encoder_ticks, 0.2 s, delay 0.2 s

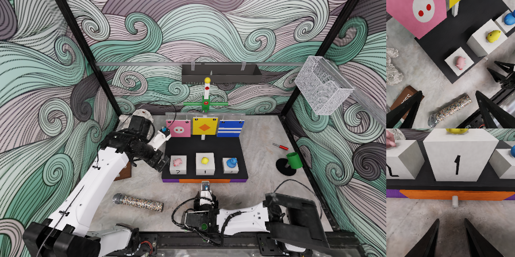R joints 81 108 52 -17 56 71, 189 9 41, 85 3 -53, 3 -100 -1, 48. L joints -13 76 75 -65 11 24, 285 199 213, 34 -29 -89, -64 -77 0, 96. Camera -55 59 792, 65 0 -76, 0 -100 0
2968,3282,2637,1854,2683,2858,48,1895,2918,2900,1313,2178,2318,96

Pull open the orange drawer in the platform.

2962,3302,2639,1859,2730,2871,47,1895,2918,2900,1313,2178,2318,97
